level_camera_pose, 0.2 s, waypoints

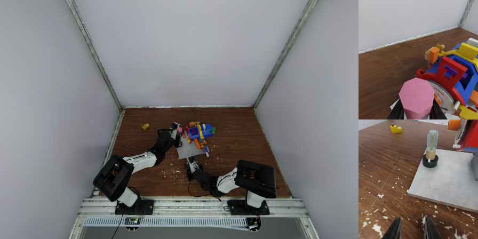R 37 856 352, -47 40 79, 87 5 50, 32. L -16 749 512, 49 32 81, 86 -2 -51, 33. Camera 910, -1 77 64, 100 2 0
R509714338453540579587505550032 L496687378549532581586498449033

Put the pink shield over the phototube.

R509714338453540579587505550031 L495687377549526583586499449018
